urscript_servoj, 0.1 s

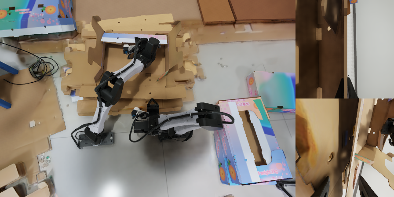R joints 86 64 26 -53 66 -2, 163 -107 120, 91 -6 -42, 42 1 91, 45. L joints -40 132 109 -2 -59 -105, 544 -44 212, 91 36 -21, 24 -4 97, 3. Camera -151 -29 1017, 36 -6 -93, -8 -100 3
servoj([1.4980, 1.1167, 0.4604, -0.9170, 1.1481, -0.0402]) # right
rq_move(130) # right
servoj([-0.7041, 2.3100, 1.8969, -0.0400, -1.0354, -1.8392]) # left
rq_move(246) # left

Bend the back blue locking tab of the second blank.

servoj([1.4980, 1.1167, 0.4604, -0.9170, 1.1481, -0.0366]) # right
rq_move(128) # right
servoj([-0.7005, 2.3148, 1.8928, -0.0386, -1.0525, -1.8708]) # left
rq_move(255) # left
